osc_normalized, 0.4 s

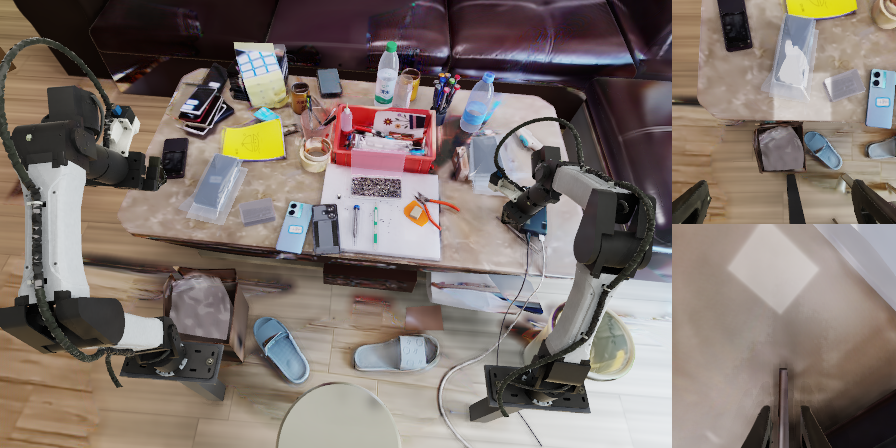R 434 -400 25, 16 15 -97, 65 -76 -1, 20. L 273 445 318, 48 -1 -88, -1 -100 1, 93. Camera -198 31 944, 53 3 -85, 7 -100 1

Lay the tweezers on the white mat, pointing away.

[0.002, -0.008, -0.026, 0.000, -0.004, 0.000, 0.56, 0.000, 0.000, 0.000, 0.000, 0.000, 0.000, -1.00]
